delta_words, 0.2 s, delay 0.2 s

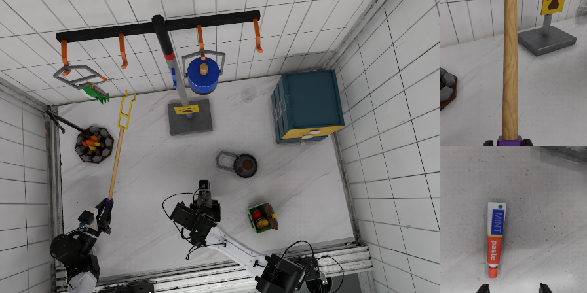R -39 1086 5, 9 90 43, 100 -10 0, 37. L -382 1029 -1, 37 27 89, 93 -2 -38, 20. Camera 1164, 0 98 19, 100 0 0

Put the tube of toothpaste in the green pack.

R left 14 down 4 away 13 tipaway 4 cw 6 tipleft 5 close 1 L right 0 tipaway 0 close 11
